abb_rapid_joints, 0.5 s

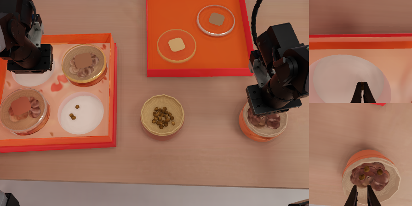R joints 14 86 59 -58 2 3, 260 -252 77, 8 -2 -100, 18 -98 4, 17. L joints -2 107 73 -44 -1 -4, 388 297 43, 22 1 -98, 2 -100 -1, 6. Camera -4 0 725, 39 0 -92, 0 -100 0
T_ROB_R: MoveAbsJ [13.9,86.3,58.7,-58.1,2.4,3.3], vmax, fine, tool0;
T_ROB_R: g_MoveTo 17.3;
T_ROB_L: MoveAbsJ [-2.1,107.4,73.4,-43.6,-1.2,-3.6], vmax, fine, tool0;
T_ROB_L: g_MoveTo 5.9;

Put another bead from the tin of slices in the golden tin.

T_ROB_R: MoveAbsJ [12.1,84.8,57.3,-55.2,0.3,-1.4], vmax, fine, tool0;
T_ROB_R: g_MoveTo 18.0;
T_ROB_L: MoveAbsJ [-2.1,101.3,73.2,-43.6,-1.3,-3.5], vmax, fine, tool0;
T_ROB_L: g_MoveTo 0.0;
